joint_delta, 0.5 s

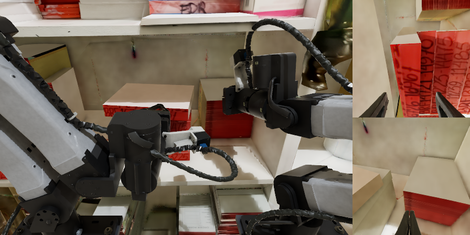R joints 23 36 17 5 9 2, 278 -137 204, 94 24 -25, 25 -97 0, 3. L joints -88 69 7 58 -83 88, 172 44 185, 100 -9 -1, 0 3 -100, 66. Camera -244 3 424, 87 0 -49, 0 -100 -1

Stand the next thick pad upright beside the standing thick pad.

R500500500500500500501 L613674562690544569460
